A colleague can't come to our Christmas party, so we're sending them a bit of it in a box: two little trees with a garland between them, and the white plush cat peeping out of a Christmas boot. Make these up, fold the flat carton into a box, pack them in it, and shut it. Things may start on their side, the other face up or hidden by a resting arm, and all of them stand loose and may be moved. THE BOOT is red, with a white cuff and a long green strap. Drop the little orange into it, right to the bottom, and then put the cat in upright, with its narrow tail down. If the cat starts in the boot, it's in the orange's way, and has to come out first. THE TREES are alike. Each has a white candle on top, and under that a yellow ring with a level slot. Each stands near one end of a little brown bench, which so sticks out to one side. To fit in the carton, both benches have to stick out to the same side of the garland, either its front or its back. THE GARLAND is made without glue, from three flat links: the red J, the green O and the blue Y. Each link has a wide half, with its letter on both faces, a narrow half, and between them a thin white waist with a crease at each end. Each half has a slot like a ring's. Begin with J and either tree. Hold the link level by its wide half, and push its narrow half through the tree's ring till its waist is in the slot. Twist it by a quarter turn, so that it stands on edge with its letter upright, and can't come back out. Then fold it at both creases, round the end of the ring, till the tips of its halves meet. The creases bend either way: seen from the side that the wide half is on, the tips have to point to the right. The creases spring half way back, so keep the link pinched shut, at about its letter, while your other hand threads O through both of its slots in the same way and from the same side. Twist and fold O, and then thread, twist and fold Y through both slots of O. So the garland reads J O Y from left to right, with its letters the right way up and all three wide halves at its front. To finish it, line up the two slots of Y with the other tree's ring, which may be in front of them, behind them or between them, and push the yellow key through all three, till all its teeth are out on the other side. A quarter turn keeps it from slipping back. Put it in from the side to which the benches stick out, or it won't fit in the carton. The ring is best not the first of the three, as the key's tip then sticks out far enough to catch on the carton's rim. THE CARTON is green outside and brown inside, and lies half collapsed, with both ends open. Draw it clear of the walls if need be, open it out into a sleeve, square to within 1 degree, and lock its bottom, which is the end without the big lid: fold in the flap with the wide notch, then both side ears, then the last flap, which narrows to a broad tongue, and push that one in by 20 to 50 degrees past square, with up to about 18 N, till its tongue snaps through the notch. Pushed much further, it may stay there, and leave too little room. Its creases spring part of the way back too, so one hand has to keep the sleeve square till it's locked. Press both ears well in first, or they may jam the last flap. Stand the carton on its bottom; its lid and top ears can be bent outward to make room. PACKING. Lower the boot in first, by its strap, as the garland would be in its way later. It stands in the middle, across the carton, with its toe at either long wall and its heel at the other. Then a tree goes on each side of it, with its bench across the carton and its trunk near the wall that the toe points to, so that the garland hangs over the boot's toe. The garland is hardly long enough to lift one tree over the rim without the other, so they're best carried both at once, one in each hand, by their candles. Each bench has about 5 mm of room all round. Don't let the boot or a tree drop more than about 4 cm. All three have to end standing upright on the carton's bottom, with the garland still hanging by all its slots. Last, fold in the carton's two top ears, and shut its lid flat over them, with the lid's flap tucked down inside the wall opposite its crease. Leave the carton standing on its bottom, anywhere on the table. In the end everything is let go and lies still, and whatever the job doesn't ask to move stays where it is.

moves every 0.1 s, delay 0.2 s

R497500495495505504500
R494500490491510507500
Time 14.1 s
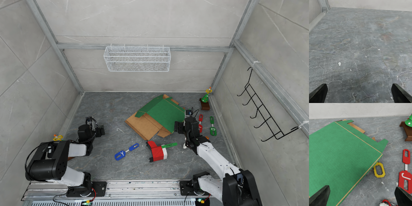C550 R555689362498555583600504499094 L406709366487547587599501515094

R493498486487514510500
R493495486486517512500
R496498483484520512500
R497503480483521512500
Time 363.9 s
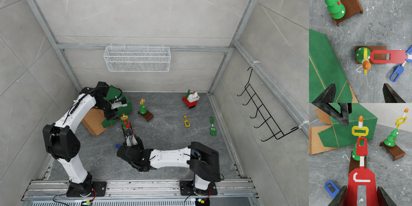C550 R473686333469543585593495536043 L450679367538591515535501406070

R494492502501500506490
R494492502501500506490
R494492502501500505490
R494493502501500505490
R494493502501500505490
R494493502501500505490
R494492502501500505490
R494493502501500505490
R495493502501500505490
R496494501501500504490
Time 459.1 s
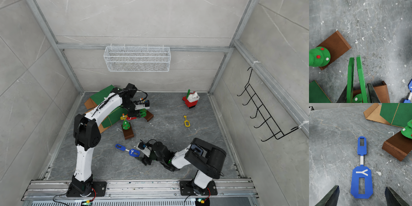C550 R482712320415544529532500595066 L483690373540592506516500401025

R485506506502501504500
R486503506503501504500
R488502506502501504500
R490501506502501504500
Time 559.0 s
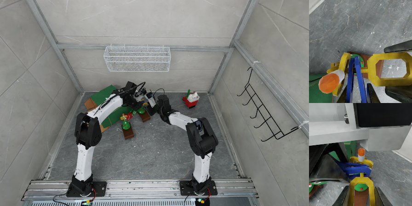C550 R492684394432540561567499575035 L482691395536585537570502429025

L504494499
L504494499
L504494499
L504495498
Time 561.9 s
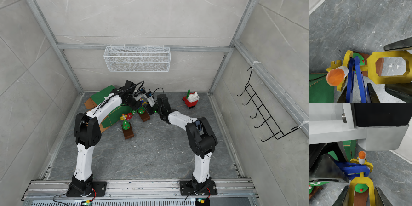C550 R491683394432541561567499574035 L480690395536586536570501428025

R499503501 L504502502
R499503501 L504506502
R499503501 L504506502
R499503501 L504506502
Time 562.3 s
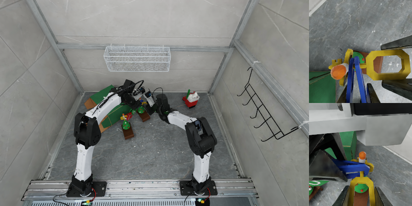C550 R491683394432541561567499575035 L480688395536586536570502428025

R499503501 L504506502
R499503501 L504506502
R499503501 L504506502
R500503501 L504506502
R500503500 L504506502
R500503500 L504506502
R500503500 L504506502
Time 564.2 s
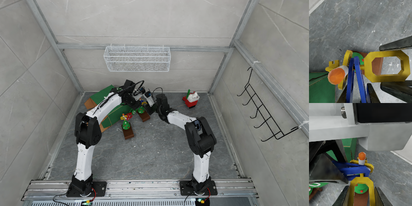C550 R490684395432541561567499575035 L480689395536586536569501428025

L502501501500500499504
L502501500
L502501501
L502501500
L502501501
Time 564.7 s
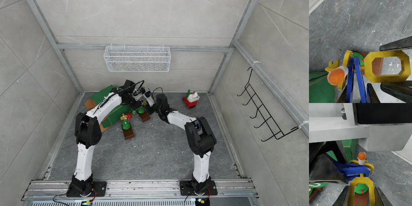C550 R490684395432541561567499574035 L480689395536586536569501428025

L502501500501500499514
L502501500500500499512
L502501500500500499508
L502502499
L501502499
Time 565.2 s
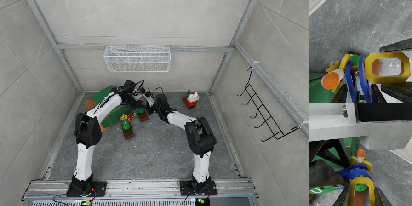C550 R490684395432541561567499574035 L480689396536586536569501428037

L501502499
L500492497
L498482495
L496472494
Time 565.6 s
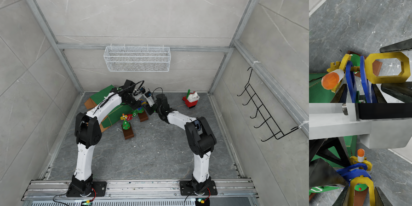C550 R490684395432541561567499574035 L480689396536586536569501428037

L494470491
L494481489497500501500
R500499501495500504490 L492488487495500502500
R500499501492499507490 L492492486494500502500
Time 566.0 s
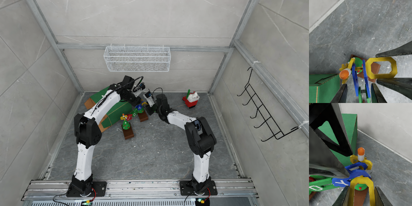C550 R490684395432542561567499574035 L481678397538583540569503428037

R499499500490499509490 L492488487495500502500
R499498501491498508490 L493492489496500502500
R498498502487498512490 L494501490495501502500
R498497503484498515490 L495507490494501502500
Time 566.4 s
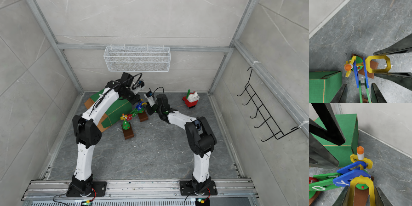C550 R491685394430542559567509574035 L480672395538583540569503428037

R497497503481498518490 L496507492495500502500
R497497502479498520490 L497506493496500501500
R497497502479498520490 L497506494496500501500
R497498502478498521490 L497506494496500501500
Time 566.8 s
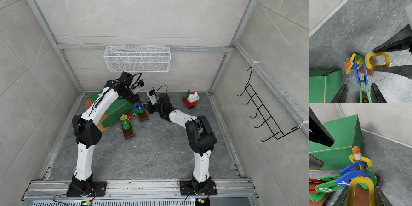C550 R491685395424540552564530571035 L479673394537584539569503428037

R497498502479498521490 L497506494496500501500
R497498502478498521490 L497505494497500501500
R497498502479497521490 L497505495497500501500
R497498501478497521490 L498505495497500501500
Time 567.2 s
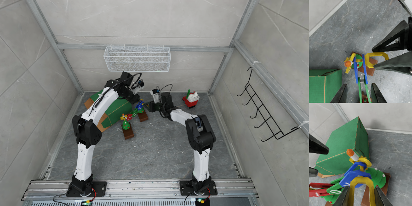C550 R492684395418534545557555561035 L479673394537585538569502428037

R497499501479497521490 L498505495
R497498501479497521490 L498505495
R498498501479497521490 L498504496
R498498501479497522490 L498504496
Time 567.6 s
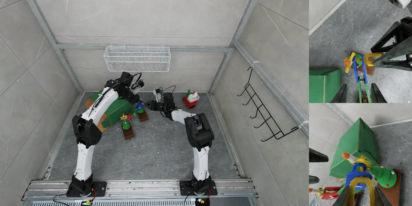C550 R492685396412527539543577547035 L479673394537585538569502428037

R498498500480498522490 L498504496
R499498500480498521490 L498504496
R500498499480498521490 L498504496
R500498500480498521490 L498504496
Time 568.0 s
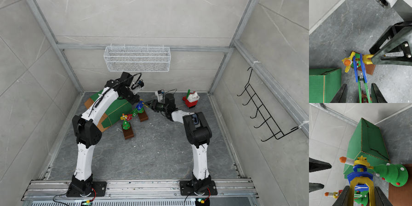C550 R491685396407516534526592529035 L479673394537585538569502428037

R500498500481498521490 L498504496
R500498500481498521490 L498504496
R501498499481498521490 L498504496
R501498499481499521490 L498504496
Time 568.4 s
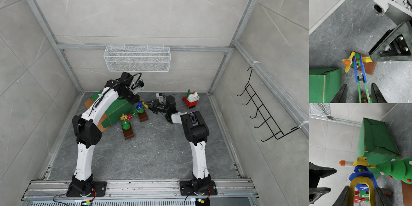C550 R491686397405504532507599508035 L479673394537585538569502428037

R502498499486499515490 L499504496
R502497499492499510490 L498504496
R501497500497499505490 L498504496
L498504496
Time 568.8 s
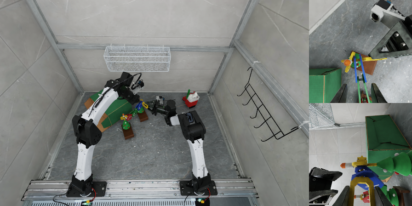C550 R491686397405494532491599491035 L479673394537585538569502428037

L498504496
R501503501 L499504496
R501503501 L499504496
R501502501 L498504496
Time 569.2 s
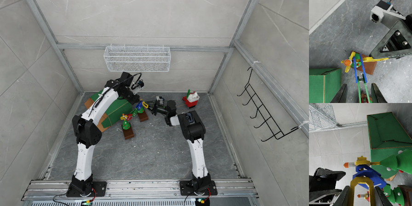C550 R491685396405493531489599490035 L479673394537585538569502428037

R501502501 L498504496
R501502501 L498504496
R501502501 L498504496
R501502501 L498504496
R501502501 L499504497
R501502501 L499503497
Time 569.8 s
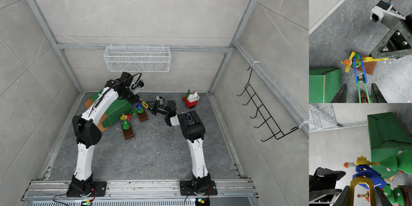C550 R491685396405492531489599491035 L479673394537585537569502428037

R501502501 L500502498
L500501498
hold
hold
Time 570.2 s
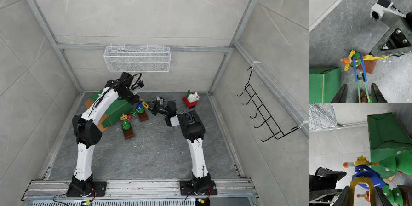C550 R492685397405492531489599491035 L478674393536586537569502428037

hold
hold
R500500501500500500514
R500500501500500500505
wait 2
R498498500
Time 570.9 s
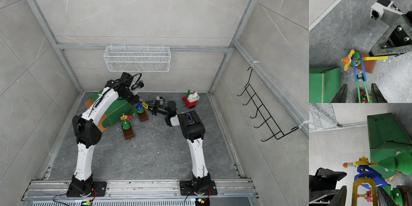C550 R492686397406492532489599491040 L478674393536586536569501428037

R498498500
R498498500
R498498500501500500520
R498498500501500500520
R498499499500500500511
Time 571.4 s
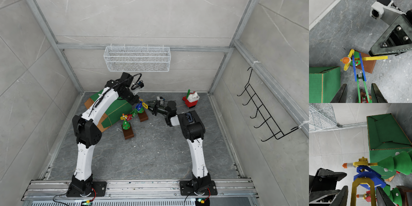C550 R492686397406492532489599491054 L478674393536586536569501428037

R498499499
R498499499
R498499499
R508500495
R517501492
R523502490
R519499491
